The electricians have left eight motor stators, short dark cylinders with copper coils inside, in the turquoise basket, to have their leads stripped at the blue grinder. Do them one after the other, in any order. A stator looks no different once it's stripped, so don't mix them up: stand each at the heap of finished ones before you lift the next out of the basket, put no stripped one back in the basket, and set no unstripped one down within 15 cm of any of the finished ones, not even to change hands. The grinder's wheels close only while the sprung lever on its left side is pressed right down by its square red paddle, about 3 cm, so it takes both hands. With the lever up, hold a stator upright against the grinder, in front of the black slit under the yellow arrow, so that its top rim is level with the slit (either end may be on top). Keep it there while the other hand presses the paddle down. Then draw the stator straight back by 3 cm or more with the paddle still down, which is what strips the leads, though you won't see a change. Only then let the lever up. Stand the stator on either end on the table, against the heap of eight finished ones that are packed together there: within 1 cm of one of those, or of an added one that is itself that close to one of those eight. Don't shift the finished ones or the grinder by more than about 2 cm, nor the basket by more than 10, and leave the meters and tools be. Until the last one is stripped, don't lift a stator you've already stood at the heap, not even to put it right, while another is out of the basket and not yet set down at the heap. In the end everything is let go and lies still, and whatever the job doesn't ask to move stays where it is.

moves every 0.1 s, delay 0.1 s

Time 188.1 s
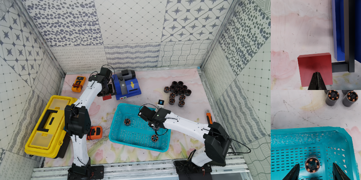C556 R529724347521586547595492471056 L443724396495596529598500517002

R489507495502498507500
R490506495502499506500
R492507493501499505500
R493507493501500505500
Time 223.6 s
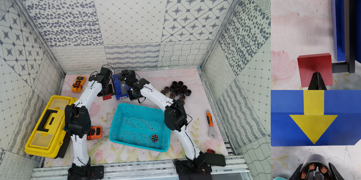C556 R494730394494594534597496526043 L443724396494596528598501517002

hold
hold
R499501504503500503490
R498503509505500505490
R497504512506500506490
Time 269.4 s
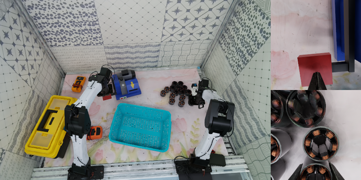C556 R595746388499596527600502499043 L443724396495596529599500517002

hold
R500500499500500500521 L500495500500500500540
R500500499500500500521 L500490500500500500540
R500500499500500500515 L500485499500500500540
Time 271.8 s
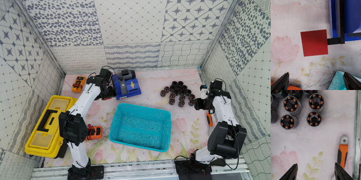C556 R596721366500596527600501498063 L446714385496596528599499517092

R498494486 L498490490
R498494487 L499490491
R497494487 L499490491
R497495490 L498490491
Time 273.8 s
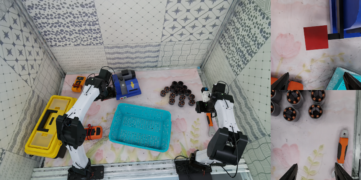C556 R596719360498596528600502499063 L445711382495596529598500518092

hold
hold
hold
hold
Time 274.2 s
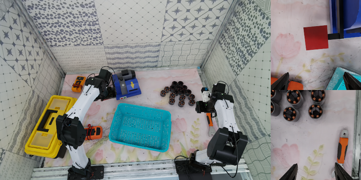C556 R596719360498596528600502499063 L445711382495596529598500518092

hold
hold
hold
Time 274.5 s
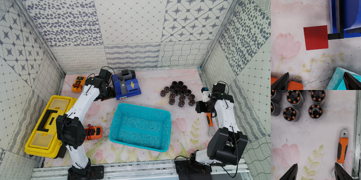C556 R596719360498596528600502499063 L445711382495596529598500518092

hold
hold
hold
hold
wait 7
done
